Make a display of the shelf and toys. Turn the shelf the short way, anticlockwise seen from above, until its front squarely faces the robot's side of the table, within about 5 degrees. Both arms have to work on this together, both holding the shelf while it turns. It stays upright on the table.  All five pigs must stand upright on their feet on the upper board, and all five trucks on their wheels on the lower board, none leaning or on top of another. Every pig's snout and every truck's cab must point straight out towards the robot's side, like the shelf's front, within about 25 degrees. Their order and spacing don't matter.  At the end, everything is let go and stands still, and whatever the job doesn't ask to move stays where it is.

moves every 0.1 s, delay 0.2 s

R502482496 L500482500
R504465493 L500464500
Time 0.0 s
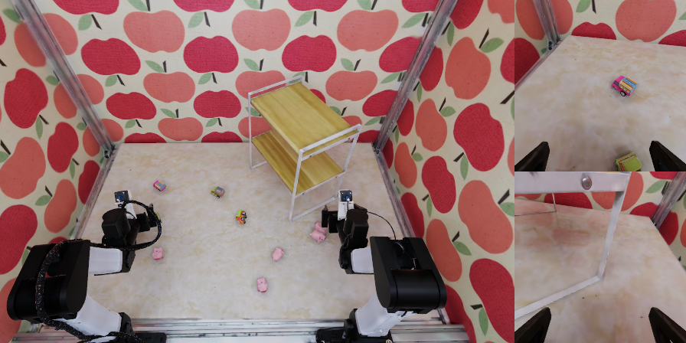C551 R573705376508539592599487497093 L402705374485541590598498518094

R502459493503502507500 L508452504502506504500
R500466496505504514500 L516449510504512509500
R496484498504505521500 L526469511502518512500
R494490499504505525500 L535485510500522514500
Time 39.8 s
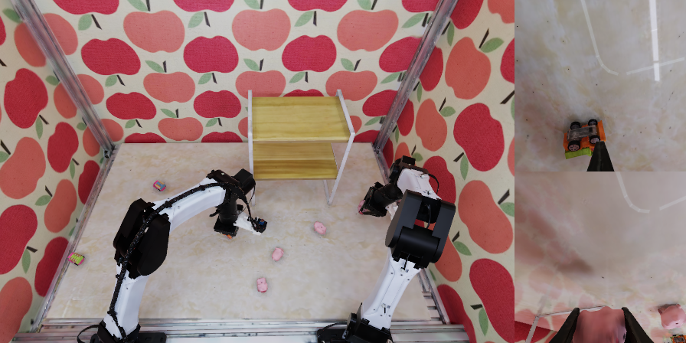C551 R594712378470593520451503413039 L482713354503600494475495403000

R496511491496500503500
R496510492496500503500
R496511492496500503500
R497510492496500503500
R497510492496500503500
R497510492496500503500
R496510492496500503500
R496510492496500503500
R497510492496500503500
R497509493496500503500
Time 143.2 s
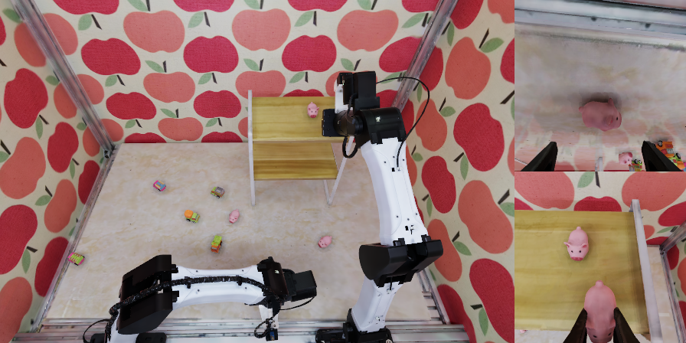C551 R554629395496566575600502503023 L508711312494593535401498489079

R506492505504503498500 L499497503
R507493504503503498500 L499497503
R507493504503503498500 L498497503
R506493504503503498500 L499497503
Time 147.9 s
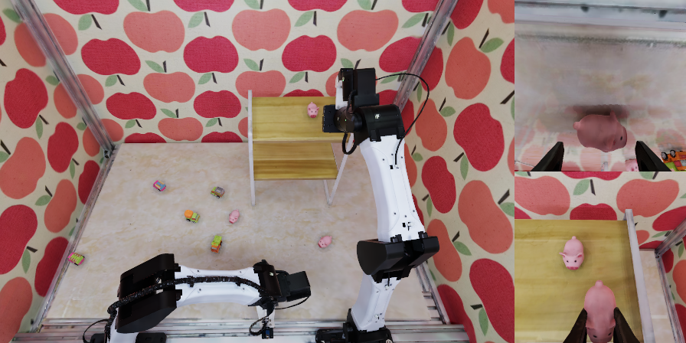C551 R555627397499564577600500500023 L507717314498593538400501494067

L494520499499501504491
L494520499499500504491
L494519499499500504491
L494519499499500504491
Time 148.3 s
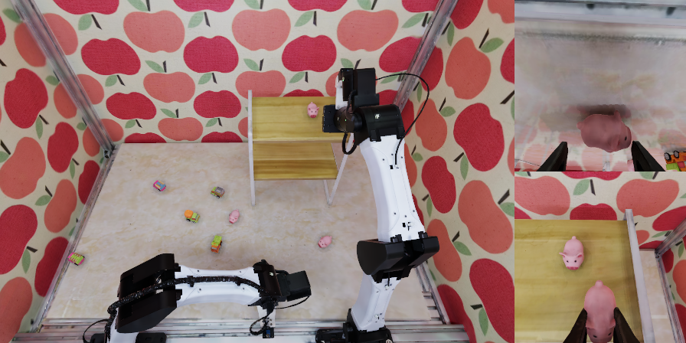C551 R555627397499564577600500500023 L508717314499593538400501495058

L494519499499500504491
L494519499499500504491
L494519499499500504491
L494519499499500504491
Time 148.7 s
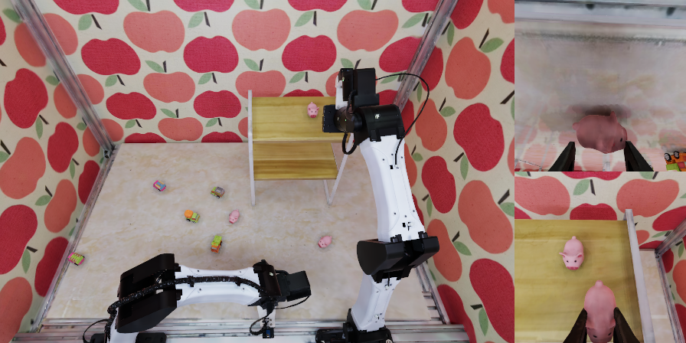C551 R555627397499564577600500500023 L508717314499593538400501495043

L494517499499500504491
L495512499499500503491
L495510498498500503491
L494510498498500504495
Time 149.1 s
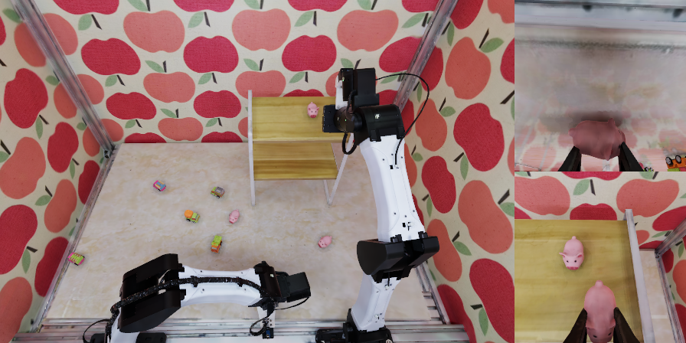C551 R555627397499564577600500500023 L508719315499592538400501495035

L494510498498500504495
L494510498498500504495
L495510498498500503506
L495498498497498501500
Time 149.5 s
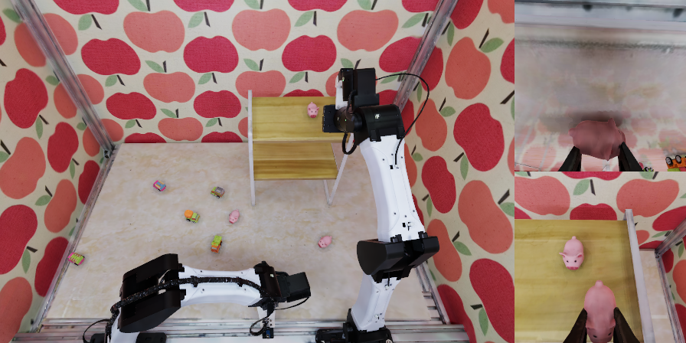C551 R555627397499564577600500500023 L508719315499592538400501495035

L496487498495496499500
R500507507 L496480499491491494500
R499514514 L497474500488486489500
R498521520 L502469503486483483500
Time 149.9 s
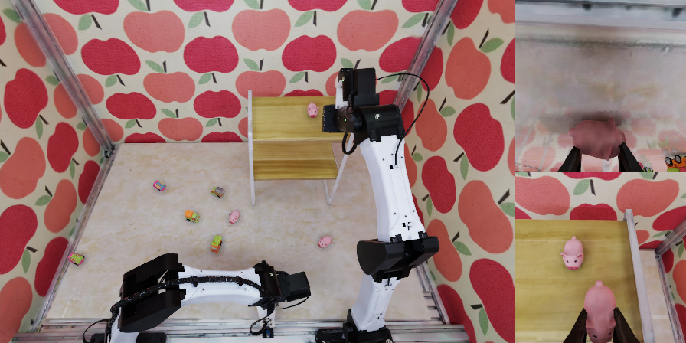C551 R555627397499564577600500500023 L507719315498593536400500493035

R498526524 L506466506486482480500
R498525523 L510468509486481478500
R499520521 L513472511486482477500
R499515517 L514476512486482477500
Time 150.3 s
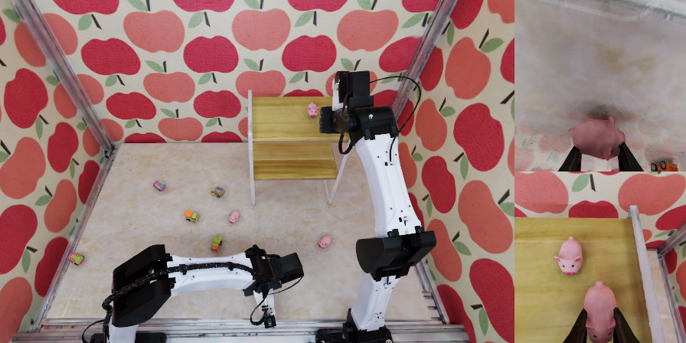C551 R555632401500565576600500500023 L505715319502596527403508477035

R499513514 L517477514486482475500
R500511510 L518477514486482475500
R500509507 L519478514487483474500
R501507504500500500530 L520478514487483474500
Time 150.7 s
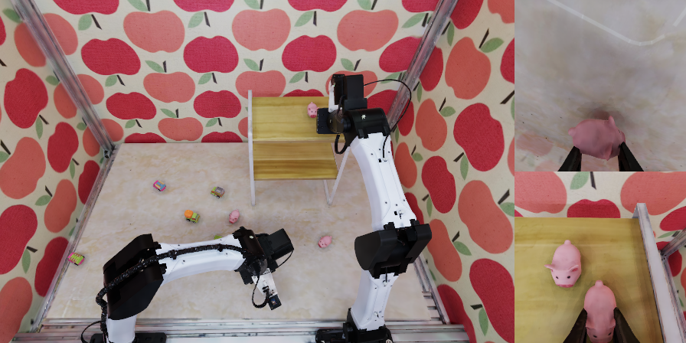C551 R554636406499564577600500500023 L505714325512598517412518457035

R501507503500500499530 L521477515487483473500
R501507502499500499518 L523476517488483473500
R501507502 L523475517488483473500
R501498489 L524474516489483473500
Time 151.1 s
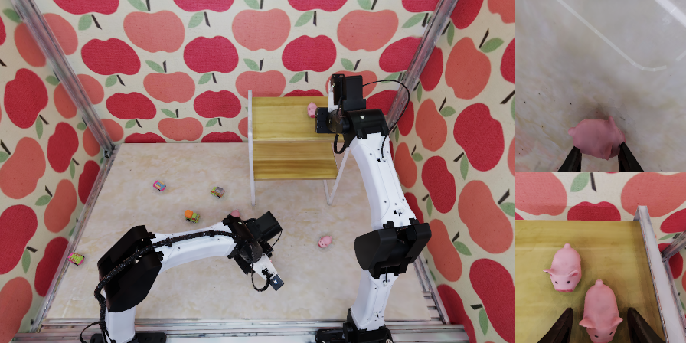C551 R554637407499563578600501500052 L505714331525596509426525438035

R501489476 L523474516489484474500
R501487472 L522475512491488477500
R501484460500503499500 L522474511493490478500
R502484452502506499500 L521476510493490479500
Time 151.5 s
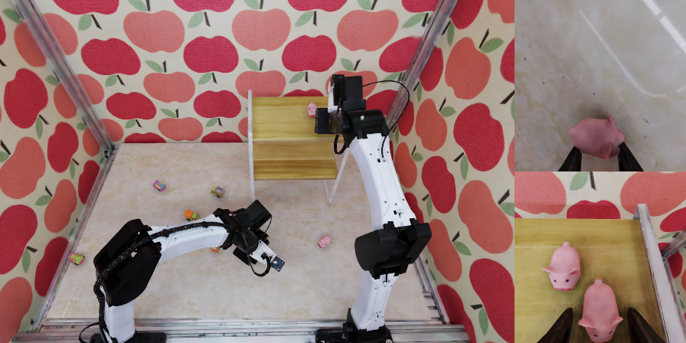C551 R555636405500564577600500500052 L507714338541591505446529421035

R500487446501508499500 L520477511493490479500
R500489460502507499500 L519477509495493482500
R503496463502509499500 L519476511495493482500
R505510461501511499500 L519477511494492481500
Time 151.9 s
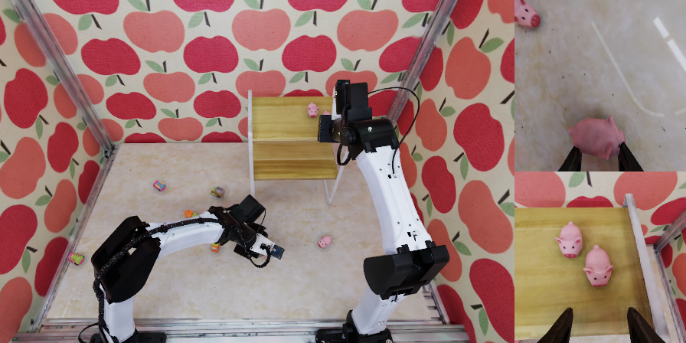C551 R554631393503562578600500496052 L508714341549587505457529415035

R504516455501513498500 L518480513493490480500
R503505468504510499500 L516482509494493484500
R505506475507511499505 L517481510494493483500
R506517479507513499505 L519481511494493482500
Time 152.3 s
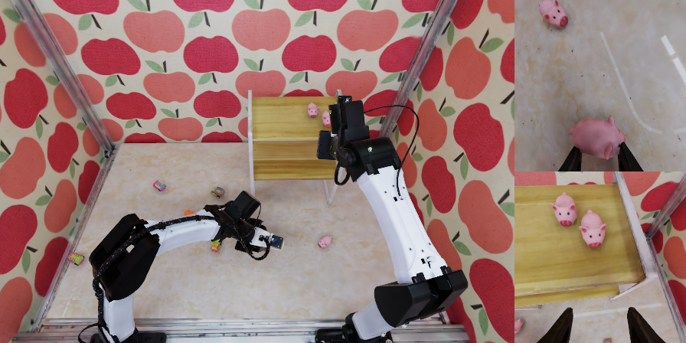C551 R554635378512563577599497487052 L509712346558582507471528409034

R506532475505514499500 L518483514493491481500
R504521482505511499500 L516485511495494484500
R506519485507512500500 L516484511495494484500
R507521487508513500500 L517482511494493483500
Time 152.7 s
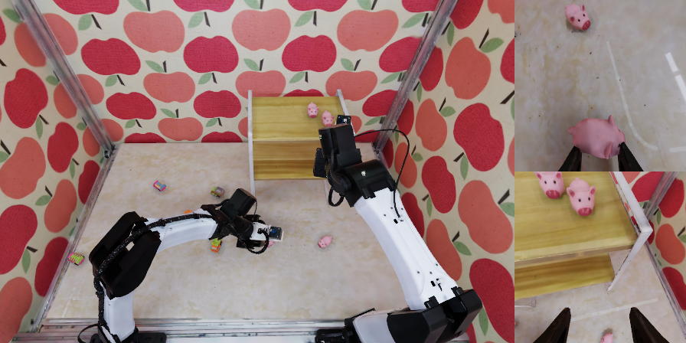C551 R554643372519562576598496479056 L511712349563577508481525405034

R506534483507514499500 L517482514493492481500
R506525487506512499500 L515483511495494484500
R506524488507512499505 L516482512495494483500
R507524487508513499505 L516481512496493482500
